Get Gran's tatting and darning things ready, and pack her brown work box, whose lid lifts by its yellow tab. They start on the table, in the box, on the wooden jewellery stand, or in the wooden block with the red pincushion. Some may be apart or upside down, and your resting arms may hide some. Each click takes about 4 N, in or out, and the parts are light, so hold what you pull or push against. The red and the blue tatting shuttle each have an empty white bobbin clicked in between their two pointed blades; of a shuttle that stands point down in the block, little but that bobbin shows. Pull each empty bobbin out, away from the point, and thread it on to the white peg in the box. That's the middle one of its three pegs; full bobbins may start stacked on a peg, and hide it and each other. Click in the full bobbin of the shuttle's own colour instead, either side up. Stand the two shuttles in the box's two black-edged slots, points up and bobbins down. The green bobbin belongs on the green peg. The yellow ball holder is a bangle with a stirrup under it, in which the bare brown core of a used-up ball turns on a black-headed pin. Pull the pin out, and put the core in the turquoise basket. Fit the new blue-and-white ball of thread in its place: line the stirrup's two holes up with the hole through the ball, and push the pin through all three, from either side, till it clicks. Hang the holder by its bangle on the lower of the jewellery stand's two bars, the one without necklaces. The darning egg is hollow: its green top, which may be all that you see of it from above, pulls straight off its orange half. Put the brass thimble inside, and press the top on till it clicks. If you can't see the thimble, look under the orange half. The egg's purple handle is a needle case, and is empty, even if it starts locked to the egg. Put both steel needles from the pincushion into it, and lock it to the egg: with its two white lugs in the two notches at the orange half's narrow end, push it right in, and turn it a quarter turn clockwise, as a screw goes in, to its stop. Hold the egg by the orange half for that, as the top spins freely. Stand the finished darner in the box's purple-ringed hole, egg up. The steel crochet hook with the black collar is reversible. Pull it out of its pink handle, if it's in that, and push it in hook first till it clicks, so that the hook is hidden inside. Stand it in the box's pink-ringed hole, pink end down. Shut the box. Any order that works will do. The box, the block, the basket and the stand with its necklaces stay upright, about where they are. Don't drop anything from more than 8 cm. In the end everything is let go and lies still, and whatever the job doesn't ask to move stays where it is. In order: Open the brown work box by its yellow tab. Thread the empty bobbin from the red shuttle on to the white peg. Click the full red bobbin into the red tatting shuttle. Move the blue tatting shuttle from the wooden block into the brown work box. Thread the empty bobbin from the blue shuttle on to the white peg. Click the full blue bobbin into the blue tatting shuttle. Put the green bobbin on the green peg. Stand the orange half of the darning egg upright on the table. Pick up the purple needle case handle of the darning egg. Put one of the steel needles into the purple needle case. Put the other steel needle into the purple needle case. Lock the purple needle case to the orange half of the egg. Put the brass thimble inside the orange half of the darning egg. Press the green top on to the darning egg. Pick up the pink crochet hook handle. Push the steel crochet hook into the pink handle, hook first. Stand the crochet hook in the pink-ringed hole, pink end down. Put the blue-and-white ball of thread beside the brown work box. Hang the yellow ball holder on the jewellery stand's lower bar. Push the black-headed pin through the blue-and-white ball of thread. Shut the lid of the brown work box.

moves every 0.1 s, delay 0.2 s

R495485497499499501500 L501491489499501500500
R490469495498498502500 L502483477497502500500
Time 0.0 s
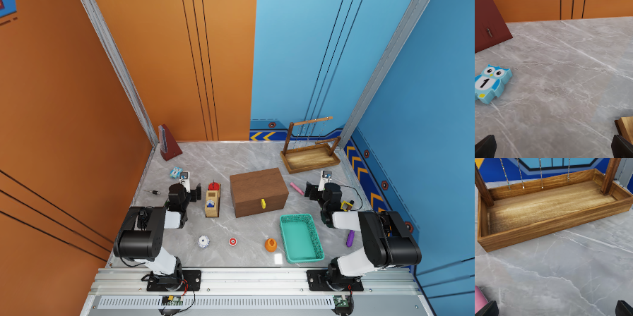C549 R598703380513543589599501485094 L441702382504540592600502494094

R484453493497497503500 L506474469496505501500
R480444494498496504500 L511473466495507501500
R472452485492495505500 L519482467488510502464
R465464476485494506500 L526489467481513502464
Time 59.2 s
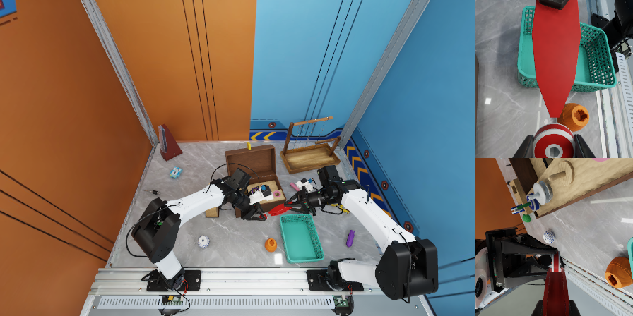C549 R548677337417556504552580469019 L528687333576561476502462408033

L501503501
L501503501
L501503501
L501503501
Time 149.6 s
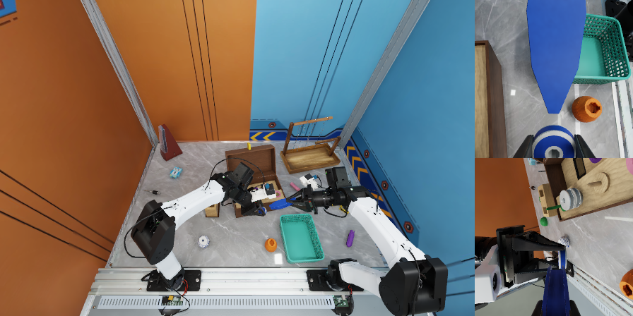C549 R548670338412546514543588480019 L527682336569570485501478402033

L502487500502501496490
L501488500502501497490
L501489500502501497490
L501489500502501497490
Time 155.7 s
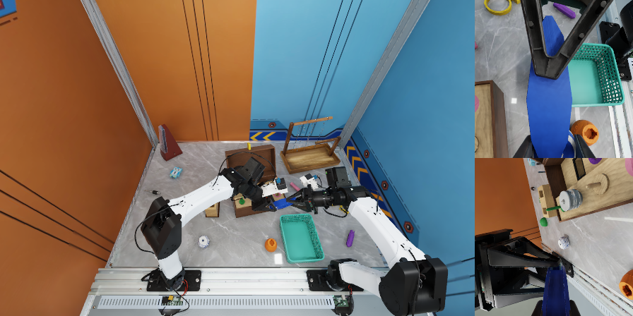C549 R548670338412546515543588480019 L537675337572568485499479402033

L499500504
L499500503
L499500502
hold
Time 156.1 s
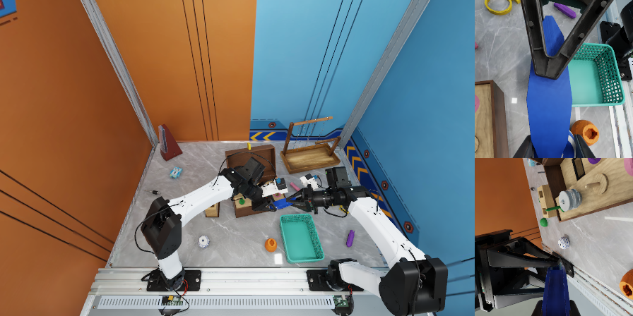C549 R549670338413546515543588479019 L537675338572568485499479402033

L499500502
L499500502
hold
L500500502
L500501503500500500490
L500500503
L500500503
L500500503
L500500503
L500500503
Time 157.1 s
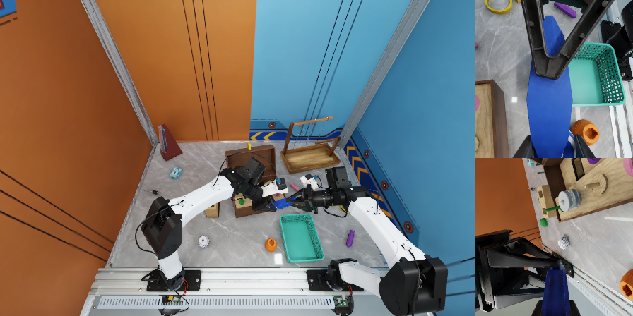C549 R549670338413546515543588479019 L537675338572568485499479402033

L500500502
hold
hold
hold
L500500500500500500516
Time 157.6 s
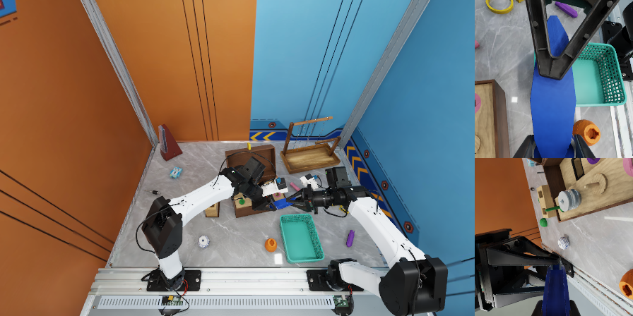C549 R549670338413546515543588479019 L537675338572568485499479402033

L500500500500500500516
L500500500500500500515
hold
L498498500
L497496501
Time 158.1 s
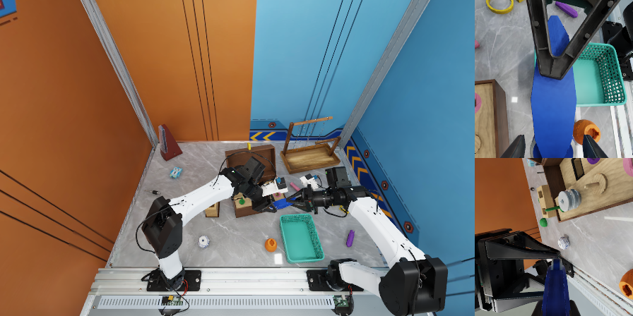C549 R549670338413546515543588479019 L537675338572568485500479402047

L486487502
L476478503
L464479503499495503500
L456479501500490505500
L444483499500482508500
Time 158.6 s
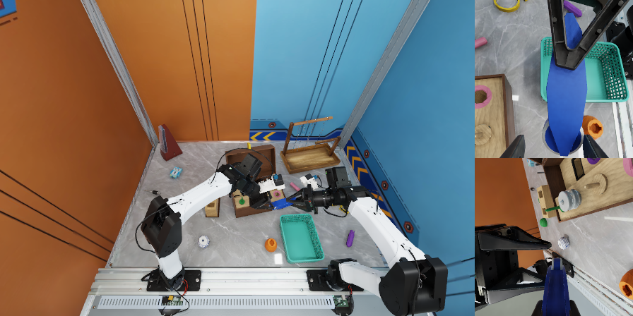C549 R549670338413546515543588479019 L534674341571569486501479402048

L434491501499475512500
R491497509501499499490 L421502504496466516500
R481494519501498498490 L415507509495460518500
R468490536502498495490 L411510510494457519500
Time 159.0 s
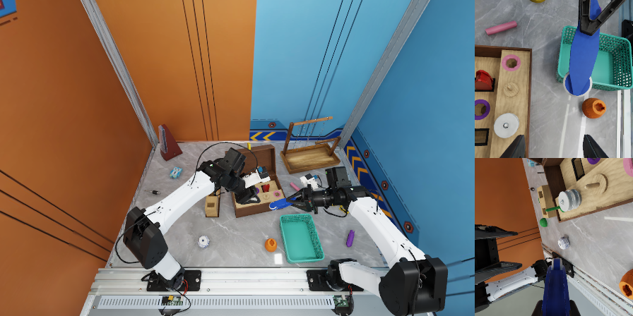C549 R548670339413546515543588479019 L517666345569573502521482404048

R461489549504499492490 L410509510495456519500
R457494558506499487490 L416509508495459517500
R457501560508499483490 L422510505495462516500
R459518556511497474490 L433509502495467514500
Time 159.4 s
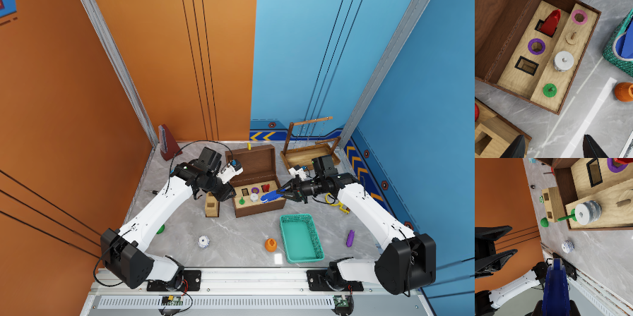C549 R540667346413549509547586481019 L495666350554581523557486419048

R462533550514495467490 L441509500496471512500
R472546537516493462490 L455508496497478509500
R482554528518492460490 L465506495498483507500
R494551519517494465490 L479505492498490505500
